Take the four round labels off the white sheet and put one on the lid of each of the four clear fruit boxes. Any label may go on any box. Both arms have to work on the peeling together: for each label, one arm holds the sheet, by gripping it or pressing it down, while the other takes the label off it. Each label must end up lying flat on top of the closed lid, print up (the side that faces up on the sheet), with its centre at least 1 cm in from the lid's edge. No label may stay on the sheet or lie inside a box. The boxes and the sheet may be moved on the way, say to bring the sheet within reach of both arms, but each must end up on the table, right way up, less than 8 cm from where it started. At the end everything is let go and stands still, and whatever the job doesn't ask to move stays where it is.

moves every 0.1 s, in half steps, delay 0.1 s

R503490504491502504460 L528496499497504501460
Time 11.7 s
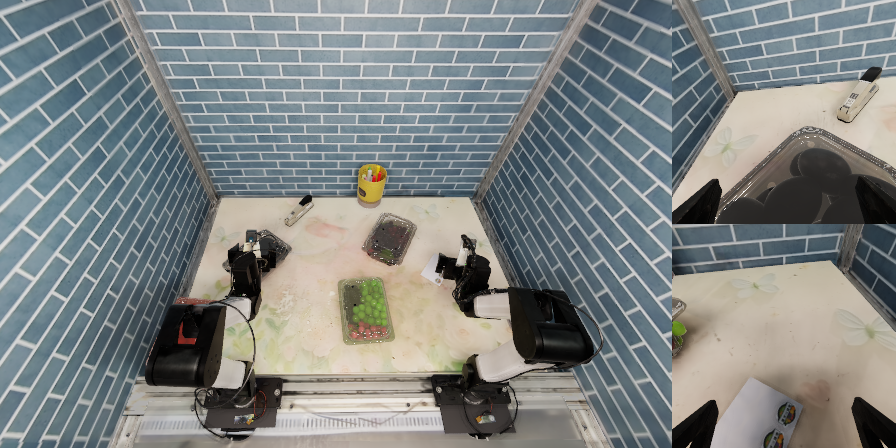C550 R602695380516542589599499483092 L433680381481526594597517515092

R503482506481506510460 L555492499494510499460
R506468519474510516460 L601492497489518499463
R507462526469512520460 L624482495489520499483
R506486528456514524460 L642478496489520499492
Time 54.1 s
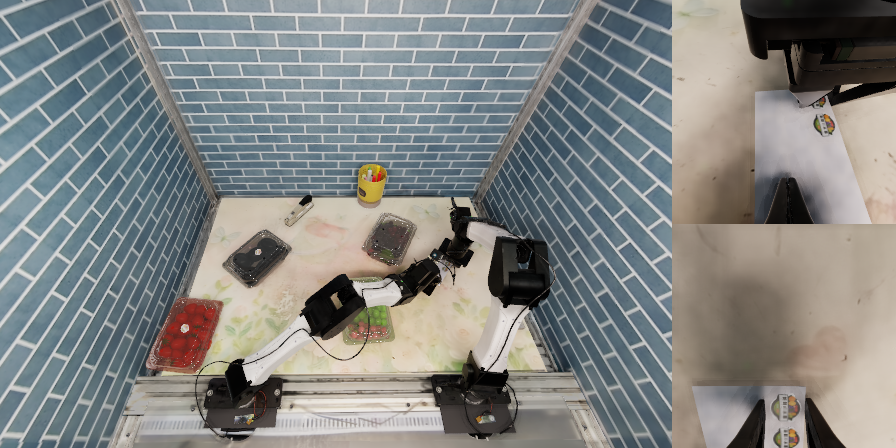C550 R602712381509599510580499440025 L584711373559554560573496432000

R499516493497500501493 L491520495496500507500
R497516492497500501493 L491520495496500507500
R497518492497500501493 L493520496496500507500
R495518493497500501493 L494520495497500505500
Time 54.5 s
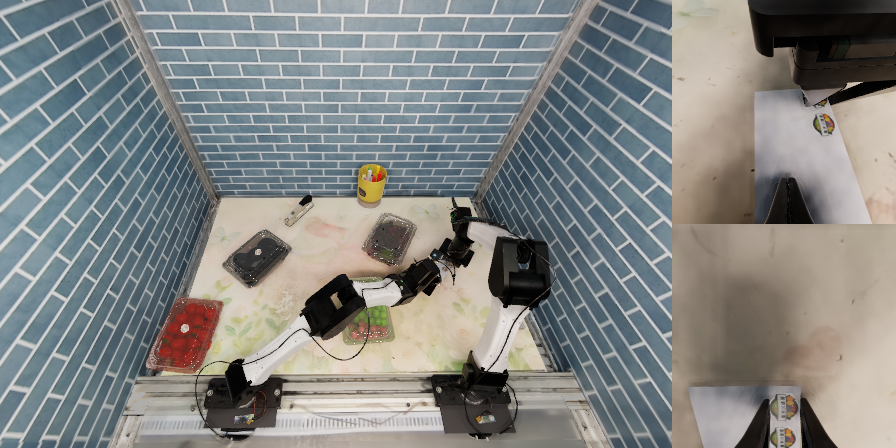C550 R603711381509599510580499440018 L584711373559554560573496432000

R495518493497500501493 L493520496497500505500
R495516493497500501493 L493518496497500505500
R495516493497500501495 L493518496497500505500
R495516493497500501495 L496516495
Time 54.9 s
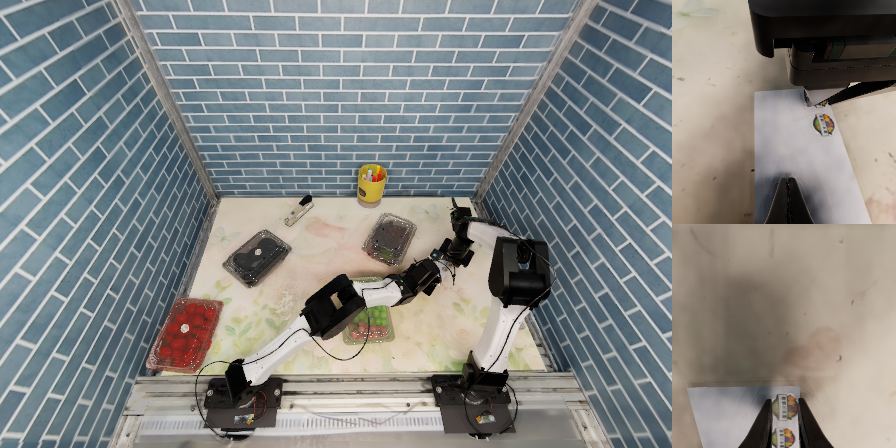C550 R603711381509599510580499440016 L584711373559554560573496432000

R495500493497500501506 L495516497
R495484493 L495516497
R495468493 L495516497
R496450495 L495516497
R495452497 L495516497
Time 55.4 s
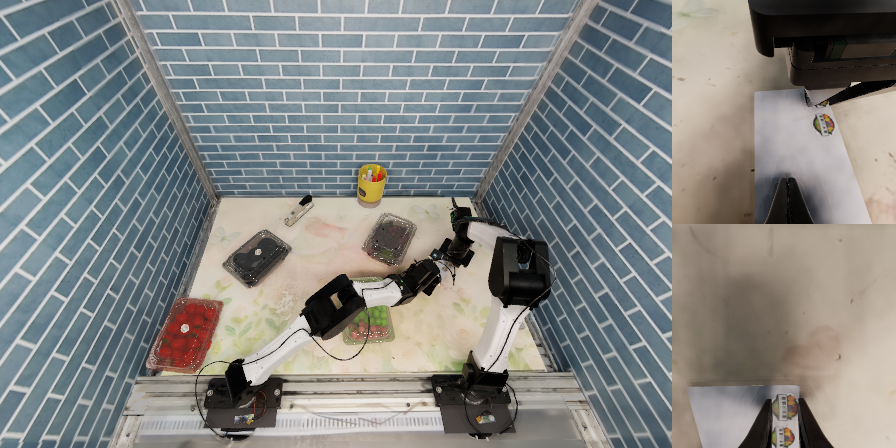C550 R603711381509599509580498440016 L584711373559554560573496432000

R496456503 L496514495
R495464502 L496514495
R496466503 L495514497
R495466504 L495514497
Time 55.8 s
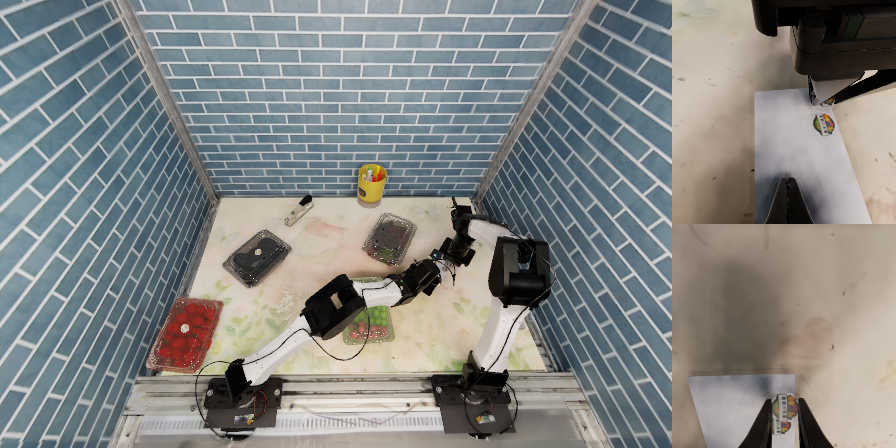C550 R603710380509599507580497440016 L584711373559554561573496432000

R496466507 L495514497
R496468507506500501500 L495514497
R498474508506500501500 L495514497
R497484505 L495514497
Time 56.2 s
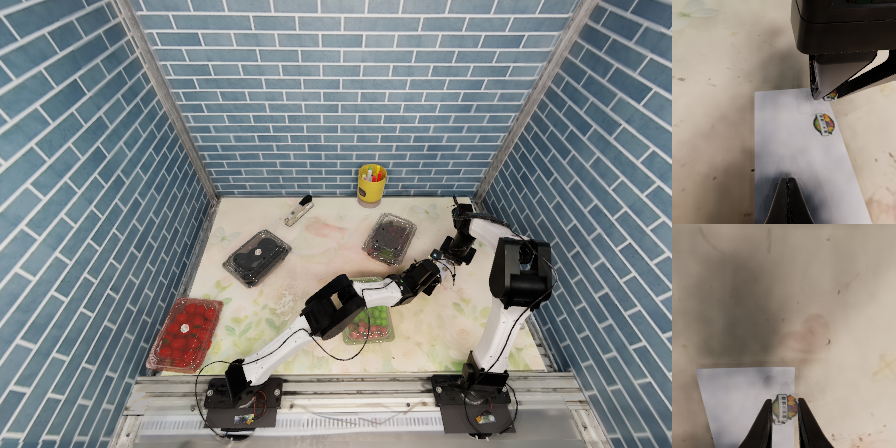C550 R603707380509599508580498440016 L584711373559554561573496432000

L495514497
R498504499 L495514497
R498504499 L495514497
R500504500 L495514497
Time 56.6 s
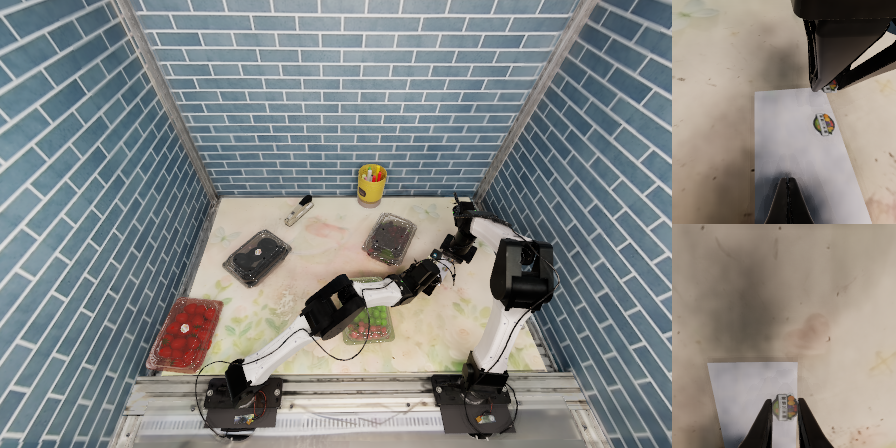C550 R602705381509599509580499440016 L584711373559554561573496432000

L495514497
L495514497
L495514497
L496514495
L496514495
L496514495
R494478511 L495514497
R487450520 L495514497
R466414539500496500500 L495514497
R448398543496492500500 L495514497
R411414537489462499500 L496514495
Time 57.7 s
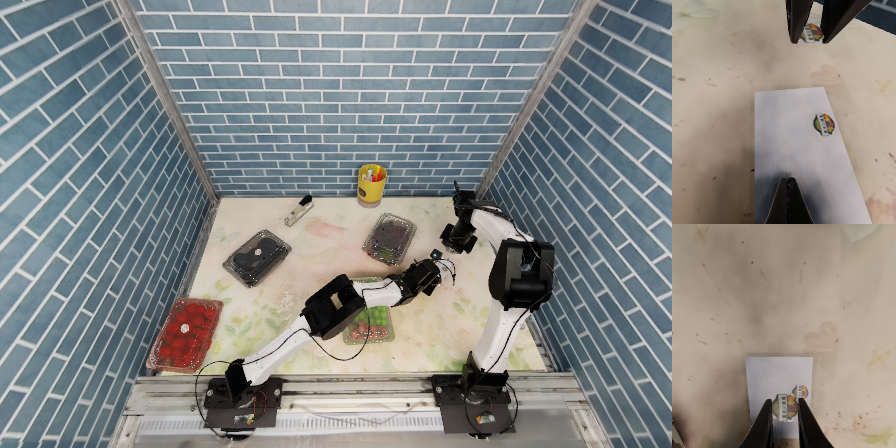C550 R599693388508599515581502442014 L584711373559554561573496432000

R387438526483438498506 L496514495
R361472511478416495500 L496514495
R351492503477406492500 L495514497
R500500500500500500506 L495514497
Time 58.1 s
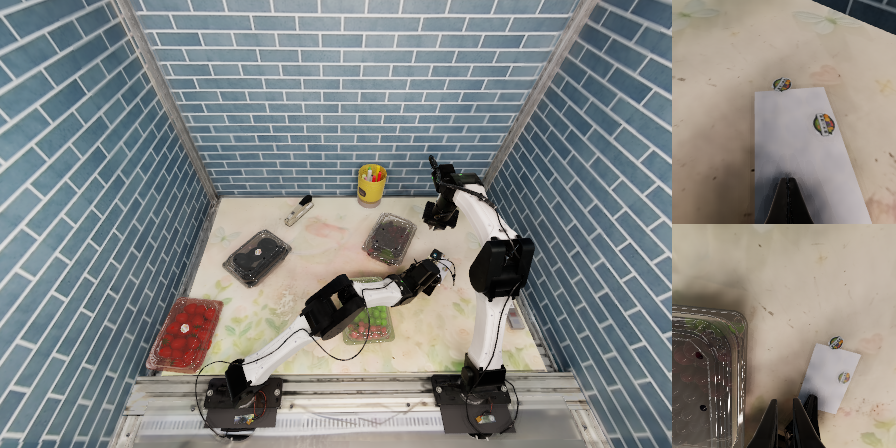C550 R579678398504598520595502469009 L584711373559553561573496432000

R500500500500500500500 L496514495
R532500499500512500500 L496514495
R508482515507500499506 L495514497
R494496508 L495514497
